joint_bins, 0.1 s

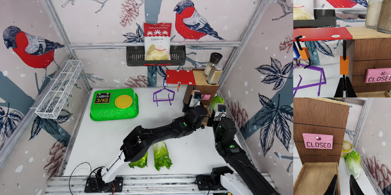R joints 7 43 25 8 22 -5, 312 -330 237, 95 -26 -16, -24 -96 15, 21. L joints -65 132 114 14 -57 -3, 385 -196 281, 99 -15 -4, -15 -99 -2, 3. Camera -130 67 884, 66 0 -75, -2 -100 -1

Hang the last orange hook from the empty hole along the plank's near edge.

128 128 128 128 127 128 54 129 130 131 127 129 128 0
